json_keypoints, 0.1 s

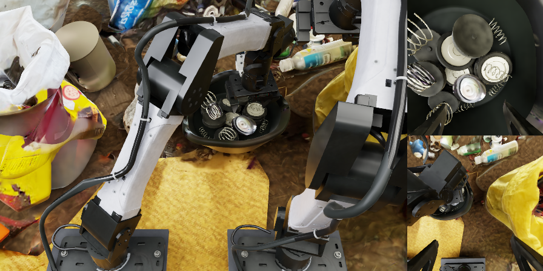R 272 -218 362, 47 -1 -88, 1 -100 1, 92. L 366 -116 90, 11 1 -99, 20 -98 2, 71. Camera -250 -2 754, 62 0 -79, 0 -100 1
{"right": {"points": [216.2, -216.7, 467.6, 271.7, -161.6, 360.8, 272.9, -273.4, 362.3]}, "left": {"points": [352.6, -116.6, 208.9, 375.0, -160.6, 90.4, 356.4, -71.1, 88.9]}}

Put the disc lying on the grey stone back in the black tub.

{"right": {"points": [216.1, -216.6, 467.8, 271.8, -161.5, 361.1, 272.9, -273.3, 362.6]}, "left": {"points": [328.0, -105.3, 273.6, 359.1, -146.7, 156.3, 340.7, -58.2, 155.0]}}
